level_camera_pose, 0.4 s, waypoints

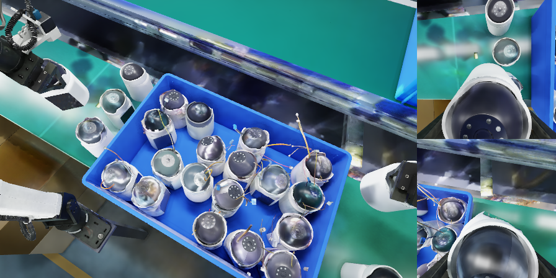R 390 430 109, 20 87 45, 94 -5 -33, 84. L -384 434 371, 10 93 34, 85 10 -51, 85. Camera 735, 0 90 43, 100 0 0
R598608277520587545594495467084 L404608343510593534585510449085

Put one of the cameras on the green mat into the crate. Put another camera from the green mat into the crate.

R569607299495587550598496517066 L448606331530593522547506412066
